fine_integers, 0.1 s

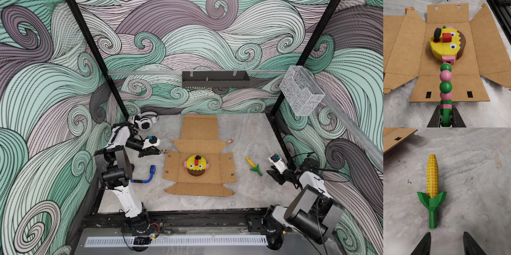R 245 -369 83, 61 36 -71, 59 -81 9, 36. L 316 249 161, -3 -79 -61, -100 6 -3, 12. Camera -128 62 890, 65 0 -76, -1 -100 -1
24472,-36914,8259,-26189,-9055,-11184,3633,31571,24924,16118,16112,-17295,8274,1162

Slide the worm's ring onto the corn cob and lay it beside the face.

23182,-35708,6333,-25103,-8518,-11018,3588,31550,24919,16119,16112,-17286,8265,0
